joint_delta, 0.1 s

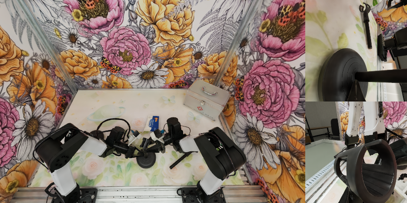R joints 27 99 32 40 -85 -26, 185 -28 146, -37 93 -5, 93 37 -2, 30. L joints -35 109 33 28 56 -17, 193 -1 33, -17 -90 -41, -57 -25 78, 0. Camera -68 -61 797, 65 -1 -76, -1 -100 0

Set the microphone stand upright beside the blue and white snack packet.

R501496511449502466493 L501510496493494500500
